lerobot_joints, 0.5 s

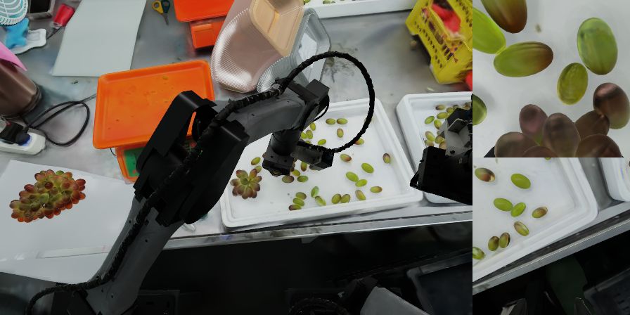R joints -36 78 58 -62 -3 -15, 207 -352 191, 15 -5 -99, -35 -94 -1, 34. L joints -44 143 111 -59 0 66, 334 -116 34, -1 1 -100, -94 34 2, 67. Camera 50 -29 654, 43 3 -90, -1 -100 -4
{"right_j1.pos": -35.9, "right_j2.pos": 77.5, "right_j3.pos": 57.9, "right_j4.pos": -61.7, "right_j5.pos": -2.7, "right_j6.pos": -15.3, "right_grip.pos": 37, "left_j1.pos": -44.2, "left_j2.pos": 143.3, "left_j3.pos": 110.9, "left_j4.pos": -58.6, "left_j5.pos": 0.2, "left_j6.pos": 65.6, "left_grip.pos": 72}

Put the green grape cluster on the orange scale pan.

{"right_j1.pos": -35.9, "right_j2.pos": 77.5, "right_j3.pos": 57.9, "right_j4.pos": -61.7, "right_j5.pos": -2.7, "right_j6.pos": -15.3, "right_grip.pos": 37, "left_j1.pos": -41.6, "left_j2.pos": 135.4, "left_j3.pos": 120.3, "left_j4.pos": -75.7, "left_j5.pos": 0.4, "left_j6.pos": 68.0, "left_grip.pos": 68}
